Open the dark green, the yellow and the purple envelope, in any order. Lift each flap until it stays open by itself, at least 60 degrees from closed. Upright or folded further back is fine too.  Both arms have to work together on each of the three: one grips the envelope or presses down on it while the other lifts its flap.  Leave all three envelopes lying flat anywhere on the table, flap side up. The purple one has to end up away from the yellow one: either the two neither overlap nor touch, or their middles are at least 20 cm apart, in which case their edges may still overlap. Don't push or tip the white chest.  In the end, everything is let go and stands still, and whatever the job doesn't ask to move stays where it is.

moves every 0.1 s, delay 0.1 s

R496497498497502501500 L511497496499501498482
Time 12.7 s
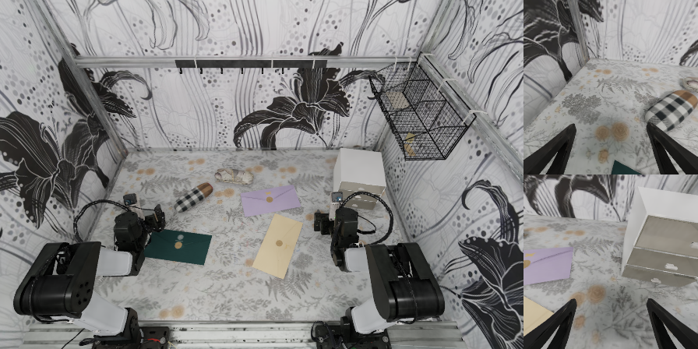C550 R562703376505545589600492499092 L399698375479535591597501523092

R492494496495504503500 L522495491498502497482
R488491494493506504500 L534494487497502495472
R487487495493509505500 L537496483497501494481
R488490494491511506500 L536504480494499493490
R490496491489513506493 L533508478493498493481
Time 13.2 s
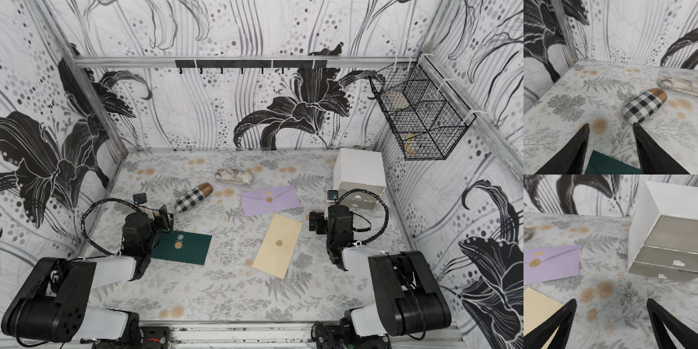C550 R556701374505551586600494497092 L412694373487535593599496515056

R491499489487513506493 L531509478492497493481
R492499488488514505500 L530508479493496493490
R492498488488514505500 L530507480493496493481
R492497487489514505500 L531504482494496493481
R492497487489514505500 L532499485496496493490
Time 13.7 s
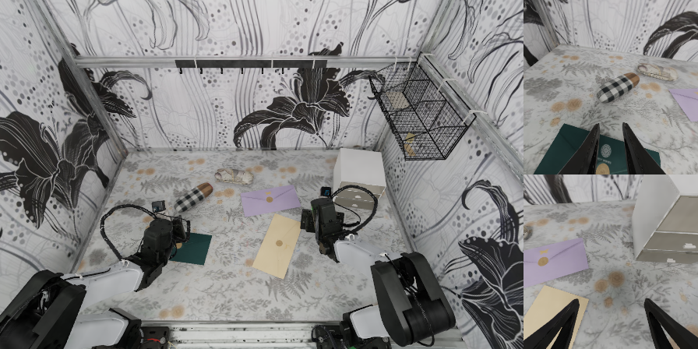C550 R550700371510564576599499487086 L429697364495544589599489510024

R492499487489513505495 L533497486497496493481
R492501487488513505495 L532497486497496493481
R492504487487513504500 L531499486497496493495
R491506486487513504500 L531502487497495493500
R491506486487513503500 L532505487496496494500
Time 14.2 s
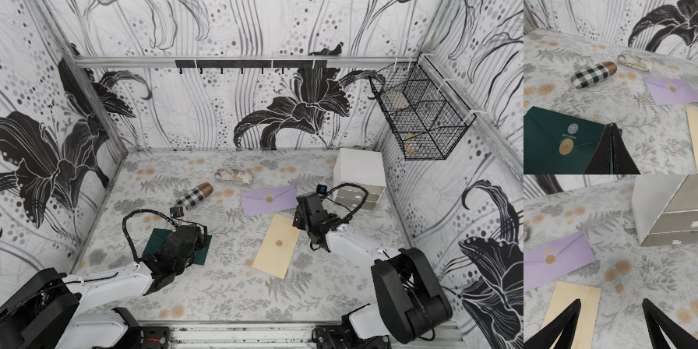C550 R544699368513574566597504476081 L447697358504549587598481507000

R491506486487513503500 L533505487496496494500
R491507486487513503500 L533504487497496493500
R491507486488513503500 L534504487497496493500
R491508485488513503500 L534505487497496493500
R495506487491510502500 L521502493499495495500
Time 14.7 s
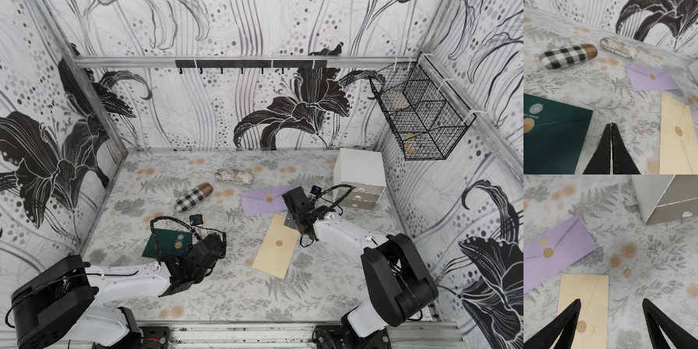C550 R537702364517584552592505462081 L465700350511554583596473505000

R494506488490509503500 L521503493499496495500
R491507487490509503500 L524505492499496495500
R487508488488510504500 L533507489498498495500
R490506489491508503500 L525504492499498496500
R491507488490508503500 L523504493499497496500
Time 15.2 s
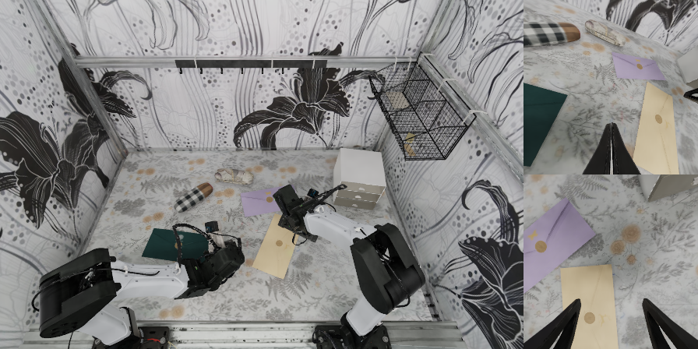C550 R533704362517589542589505454081 L477703346516556581594467504000

R491508487490509503500 L526506492499497496500
R487509487488509503500 L533509490498498495500
R490507488490507502500 L525507491499498497500
R492507487491507502500 L519506493499498497500
R494507488491507501500 L517505495499497497500
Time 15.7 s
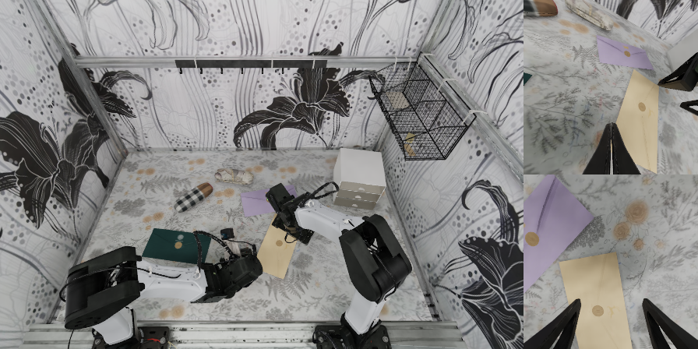C550 R529707360515593532584505446081 L489706341522558578592461503000

R494508489491506501500 L518506495499498497500
R494507490492505501500 L517506495
R496505490493505500500 L513506496
R498502492495504500500 L508503499501498499500
R499503493495503499500 L506503500
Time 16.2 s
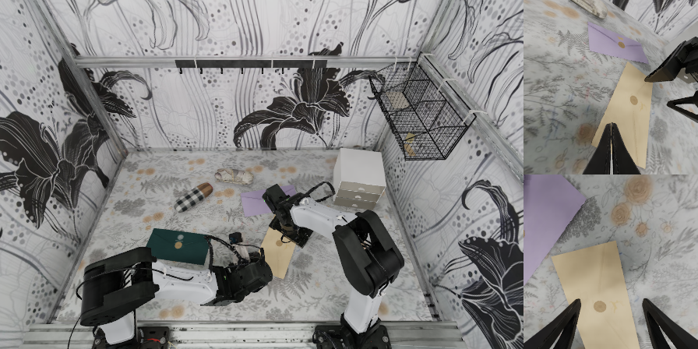C550 R526710358514596525581504441081 L496709339524559577590457504000

R500504493496503499500 L504503501
R500505493495502499500 L506504500501498500500
R499505493495502499500 L508504500
R499506494495502499500 L509503500501498499500
R499505494496502498500 L508503500
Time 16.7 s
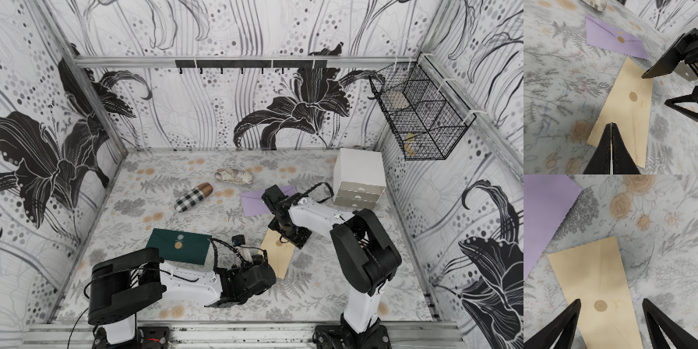C550 R525712357513597522580503439081 L498711338525560576590457504000

R499503495497502498500 L505501501
R500500496497501498500 L503499502
R501499497498501498500 L501498502
R501499497498501498500 L501499502
R502500496497501498500 L501499502
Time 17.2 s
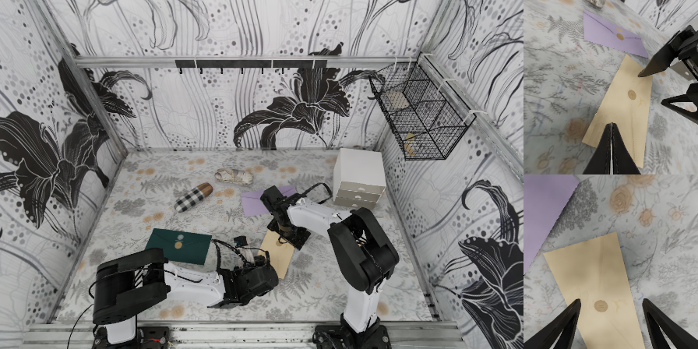C550 R524713357513597521579503439081 L499712337525560576590456505000

R502500496497501498500 L501499502
R502501497 L500499502
R502500497 L499499502
R501500498 L498499502
hold
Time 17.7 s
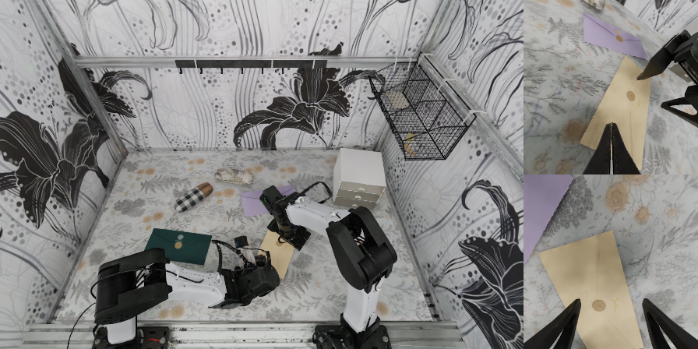C550 R525713356515597518578500438081 L500712338524559577590456505000

hold
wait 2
R499506497 L500501500500501500508
R498512494
R499517494
R501522494
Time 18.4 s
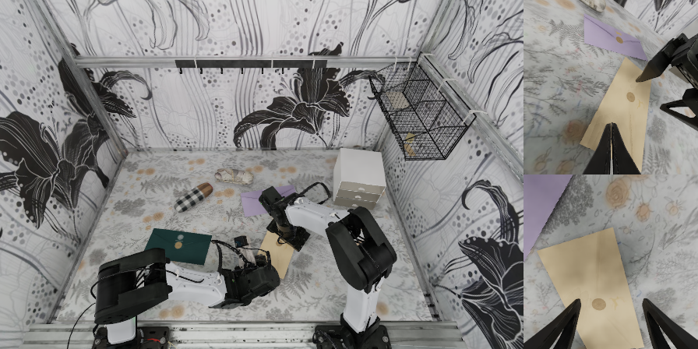C550 R524713355514597519579500438081 L499711338524558577590456505000

R502524495499501500500
R501523495498501501500
R500517496498501501495 L499502499
R499510497499501501495 L499502499
R500509497499501501495 L498503499
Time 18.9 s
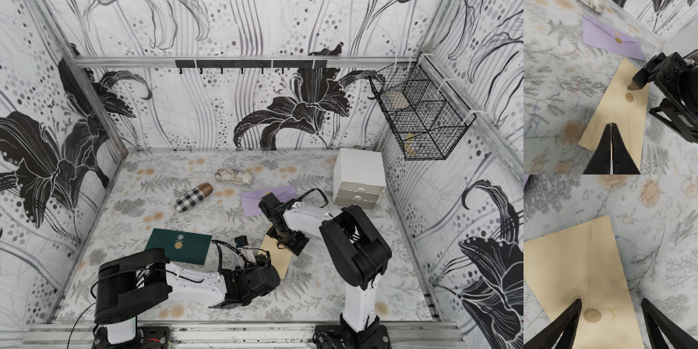C550 R524719354515597517578499438078 L500711338525558578589455505000

R501509496499500500495 L498503499
R502509496498500500495 L498502499
R503508495498500500495
R503508495498500499495
R504508494498500499495
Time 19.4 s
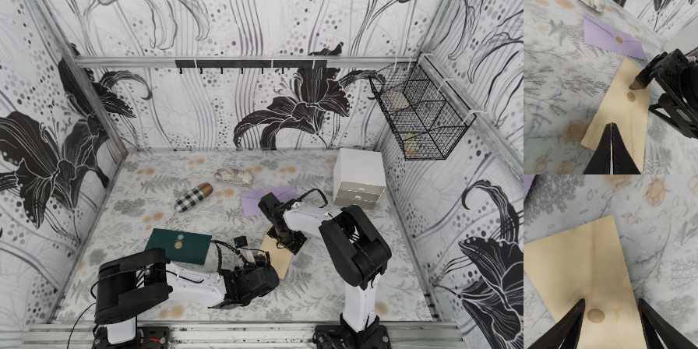C550 R523719354513597518578501437069 L499712338524558578590456505000

R505508494497500499495
R505508494497500499495
R504508494497500499495
R504508494497500499495
R503508494497500499495
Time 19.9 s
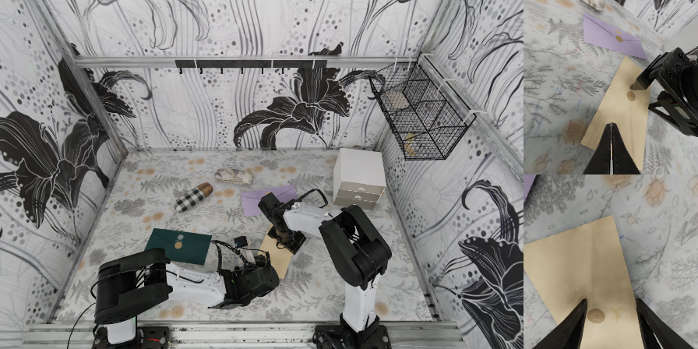C550 R523719354514597519578501437064 L499712338525559577590456505000

R503508494497500499495
R503508494497499499495
R503508495497499500495
R502508495498499500495
R502508495498499500495
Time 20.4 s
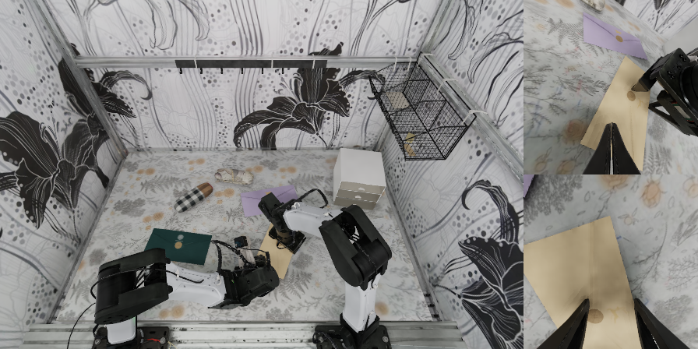C550 R524719354514597518578500437059 L499712338525559577590456505000

R501508495497500500495
R501508495497500500495
R501508496497499500495
R500508496498499501495
R500508496498499501495
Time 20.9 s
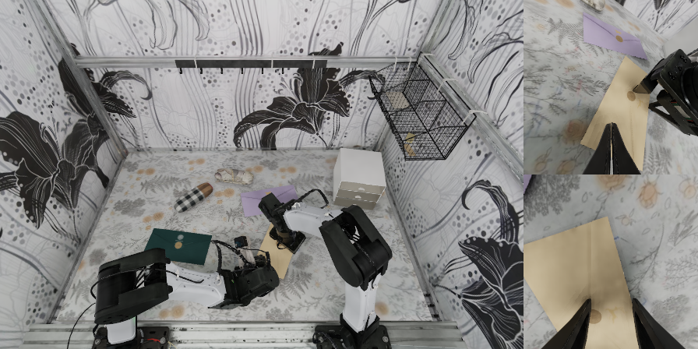C550 R524719354515597518578500437054 L499712338525559577590456505000

R500508496498499501495
R500508496497499501495
R500508496497499501495
R499508496498499501495
R499508497498499501508
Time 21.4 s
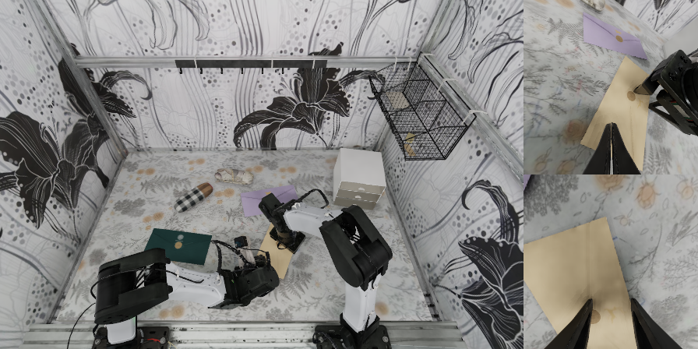C550 R525719354516597518578499437051 L499712338525559577590456505000

R498503500500499505500
R495498502503498509500
R498494501505499510500
R500489500505500512500
R498490497504501510500 L499499496
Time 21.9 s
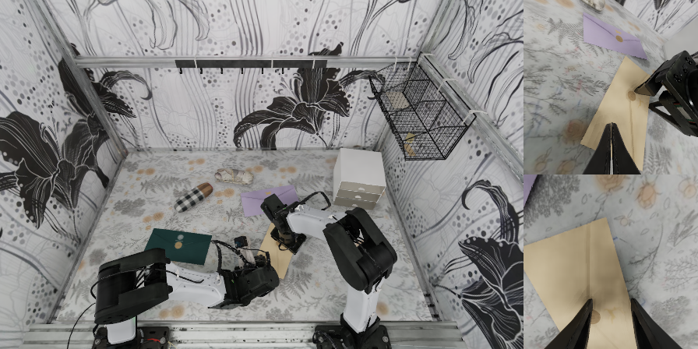C550 R525719353511597521578505437051 L499712338525559577590456505000

R496491494502501507500 L498499492
R492492487502501504500 L494498485
R491492482501501503500 L493496478
R489492476501501503500 L490495475
R489492475 L488494476501496499500
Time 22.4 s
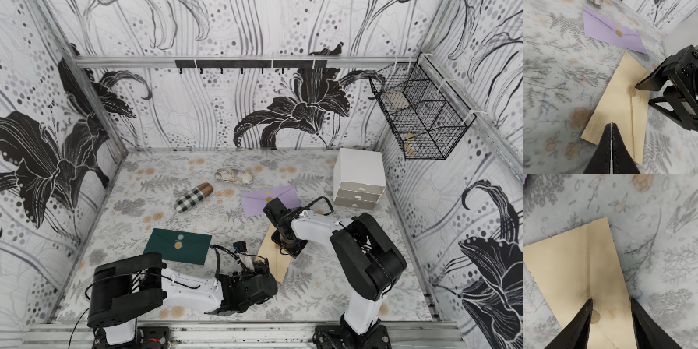C550 R523719349506597522577510437051 L499712332527560576590457502000

R490492476 L486496478501495500500
R492492478 L485496481502495500500
R495492483 L486498487502495500500
R496492486 L487498490502495500500
R497491488 L489497493502496500500
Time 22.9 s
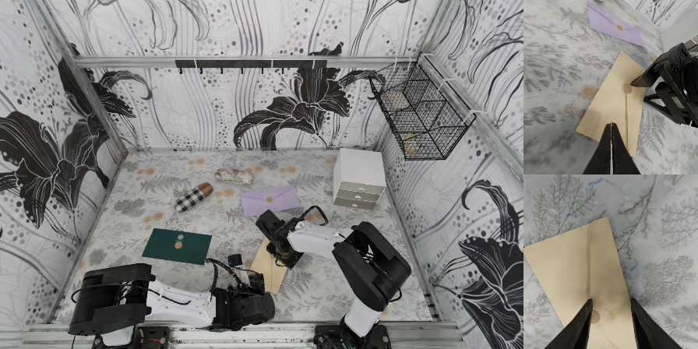C550 R519719341505597523577511437051 L496711322527560575590456503000

R497491488501500501500 L490496493502496500500
R498491489 L491496494502496500500
R498491491 L492497495502496500500
R498491492 L492497495502497500500
R498491492501499501500 L492497495503497500500
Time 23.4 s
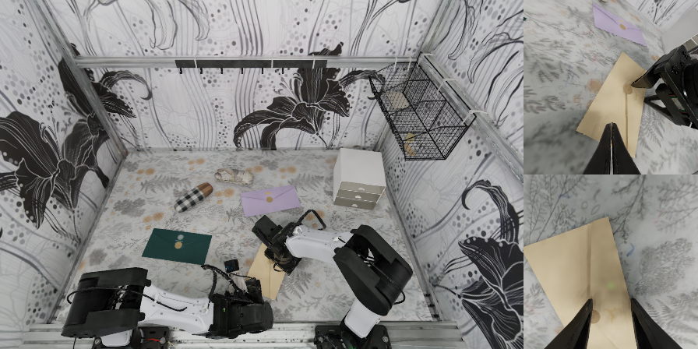C550 R518719337505597522577510437051 L494711318526560575590456504000

R498491493 L493496496503497500500
R500491495 L494497499503497501500
R500491497 L494497502502497501500
R501491499 L495497503502497500500
R501491499 L496496503502497500500
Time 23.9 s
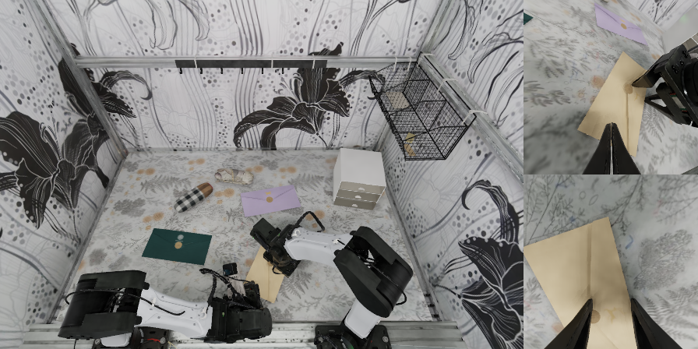C550 R517719336505597522577510437051 L493711316526560576590456504000

R501491499 L497496503503498500500
R501491499 L498497503502498500500
R500492500 L499497502
R499494501 L500498501
R499497501
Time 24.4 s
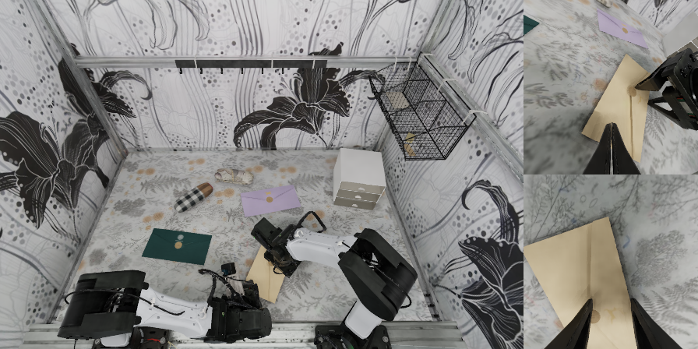C550 R518717335505597523577511438051 L492710317524559577590456505000

hold
R499499501 L502499500
R499499501 L502499500
R499499501 L502499500
R499499501 L502499500
R499499501 L502499500
L502499500
L502499500
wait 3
R499500501501500500506 L500511500500500499506
L500521501
R499501501 L498527501
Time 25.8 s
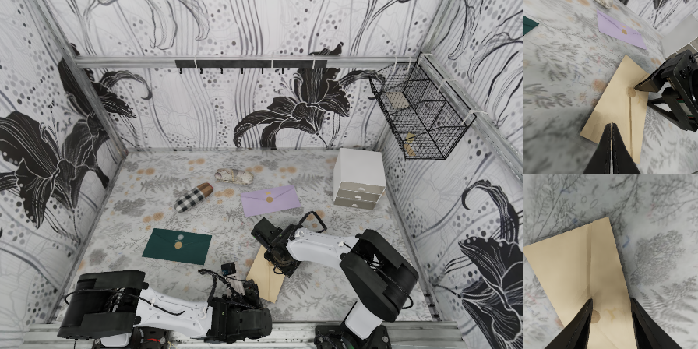C550 R517717335504597523577511438051 L493709317525558577589454505000

R500502502 L493533500500500503500
R500504501 L491529498500500503500
R500506501 L492524496
R501507500 L492518497
R502508499499500499500 L492515498
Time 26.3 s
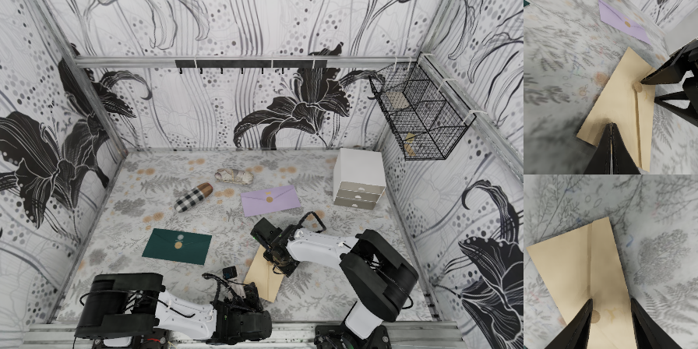C550 R517716335503597524577513438051 L493716317526558577588454505000

R498506501501500504500 L491512500500500503500
R493505504503499508500 L490512500500500504500
R494503503504499513500 L490513500500500505500
R494499502506499517500 L490512500500500504500
R496496502507499519500 L491511500500500504500
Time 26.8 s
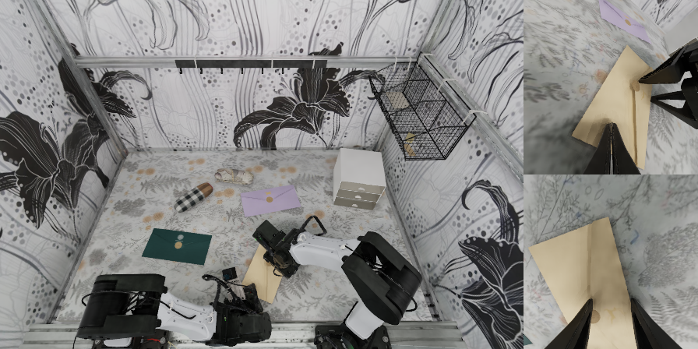C550 R516718335496596527576520438051 L493717317527558577588453505000

R496494503507498519500 L492509499500500504500
R495494503507497519500 L493509499500500504500
R495493503508496519500 L493508499499500504500
R503498497505498515500 L493508498498500504500
R511504491502499510500 L494508497497501504500
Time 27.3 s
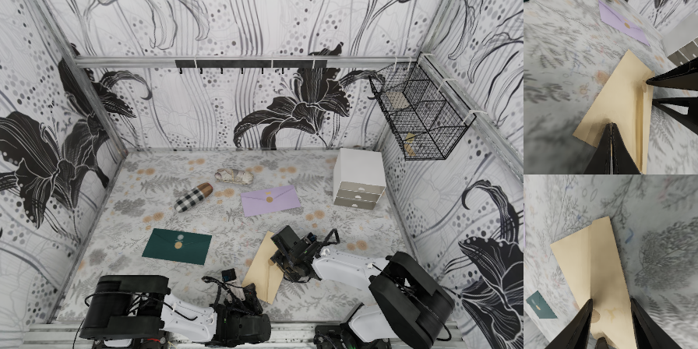C550 R517716334475591534568542439050 L493717317527555579587452504000

R512495494501499504515 L494508498498501504500
R512486498500500499515 L494508498498501504500
R507486500498499491520 L494507498498501504500
R503489502495499485511 L494507498498501504500
R503495502493499480514 L494507499498501504500
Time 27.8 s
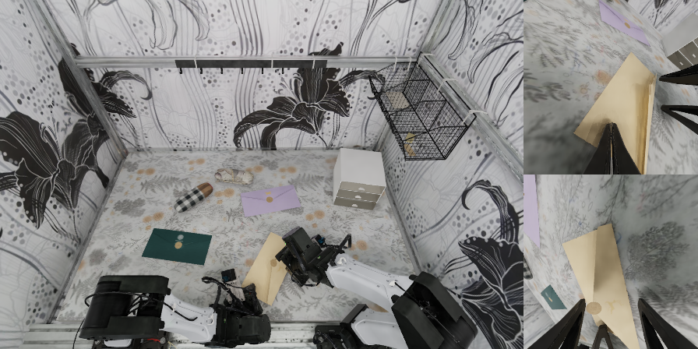C550 R520712333472589536565545439072 L493718317527555579587451504000

R506503499491499476509 L494506499498501504500
R510510496490500474509 L494506499498501504500
R512512495489501472500 L494506499498501504500
R512513495489501471500 L494506499498501504500
R512513496488501471500 L494506499498501504500
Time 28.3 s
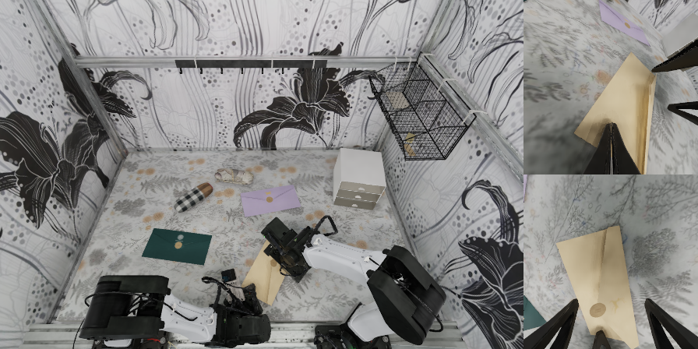C550 R518712334495596526575521438087 L493718317527555579587451504000

R516509494489501471500 L495506499498501504500
R521506491489501471500 L494506499498501504500
R526499487489500471500 L494506499498501504500
R530495486489500471500 L494506499498501504500
R532493487489500472495 L494506499498501504500
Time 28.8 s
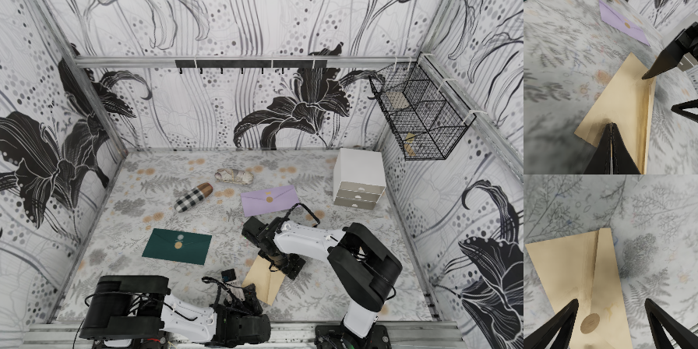C550 R519713333523596515578491438087 L493718317527555579587451504000

R533492488490500473495 L494506499498501504500
R534491488491499477492 L494506499498501504500
R535489488492499480492 L494506499498501504500
R535484486492499485492 L494506499498501504500
R533482486493499489492 L494506499498501504500
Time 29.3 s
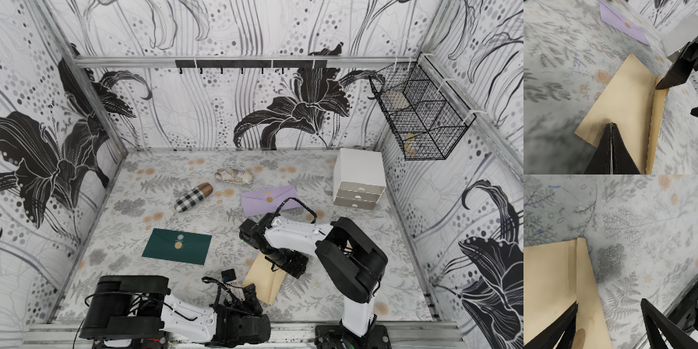C550 R527710330543590508574470440076 L493718317527555579587451504000

R529482487494499492492 L494506499498501504500
R524481490497499494492 L495506499498501504500
R519483493497499495495 L494506499498501504500
R516486495498499496500 L494506499498501504500
R514487496498499496500 L494506499498501504500
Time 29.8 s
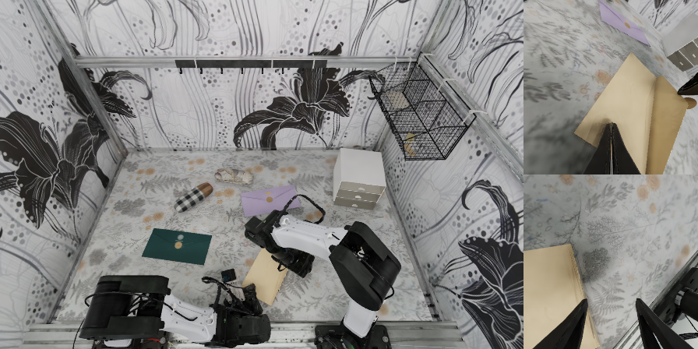C550 R531704328544589507573469439064 L493718317527555579587451504000

R512487497498499497500 L494506499498501504500
R511488497498499497500 L494506499498501504500
R510487498499499498500 L495506499498501504500
R509488499 L495506499498501504500
R508491499499499497500 L494506499498501504500
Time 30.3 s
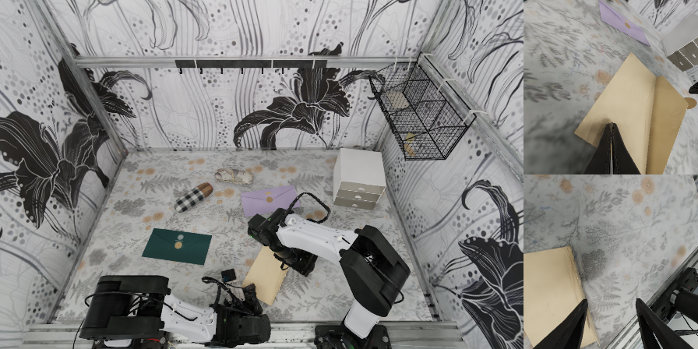C550 R532701328542590508574471439064 L493718317527555579587451504000

R508494499498499496500 L494506499498501504500
R508495499498499496500 L495506499498501504500
R508495499498499496500 L494506499498501504500
R508495499498499496500 L494506499498501504500
R507496499498499497500 L494506499498501504500
